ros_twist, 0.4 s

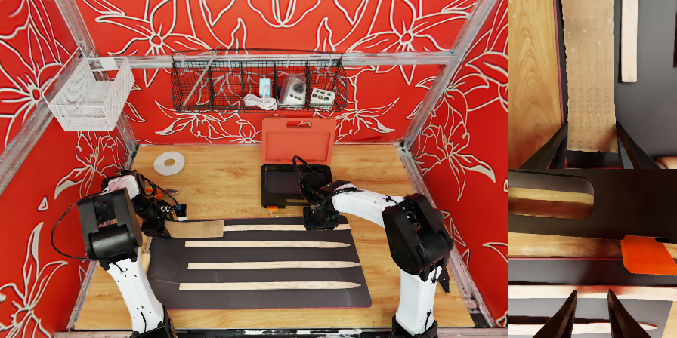R 348 -132 20, 17 -2 -98, 0 -100 2, 38. L 345 359 20, -2 -37 -93, -100 0 2, 58. Camera -124 69 875, 65 0 -76, -1 -100 -1

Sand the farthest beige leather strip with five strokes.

right_twist: {linear: {x: 0.000, y: 0.000, z: 0.000}, angular: {x: 0.00, y: 0.00, z: 0.00}}
right_gripper: {position: 0.037}
left_twist: {linear: {x: 0.000, y: -0.002, z: 0.002}, angular: {x: 0.00, y: 0.00, z: -0.01}}
left_gripper: {position: 0.042}
